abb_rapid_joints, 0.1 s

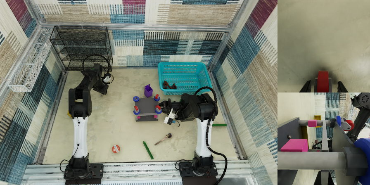R joints 6 129 47 80 -85 -94, 345 -99 81, -2 100 0, 1 0 100, 6. L joints -4 140 120 -59 5 24, 512 255 19, 15 -9 -98, -48 -88 0, 37. Camera -168 33 982, 57 -3 -82, -2 -100 1
T_ROB_R: MoveAbsJ [6.1,129.1,46.5,79.6,-85.4,-93.5], vmax, fine, tool0;
T_ROB_R: g_MoveTo 5.6;
T_ROB_L: MoveAbsJ [-4.3,140.1,119.5,-59.3,4.5,24.1], vmax, fine, tool0;
T_ROB_L: g_MoveTo 36.5;

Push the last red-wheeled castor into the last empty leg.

T_ROB_R: g_MoveTo 0.0;
T_ROB_L: g_MoveTo 0.0;
